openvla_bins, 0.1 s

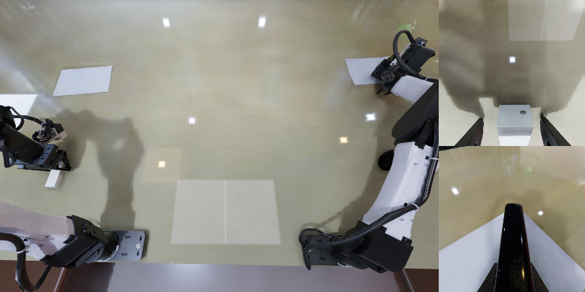R 673 -308 714, 53 -49 70, 81 53 -24, 29. L -512 69 564, 2 54 84, 100 0 -3, 59. Camera 555, -1 -40 -91

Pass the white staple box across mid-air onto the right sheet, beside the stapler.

128 128 128 128 128 128 52 128 128 128 128 128 128 61
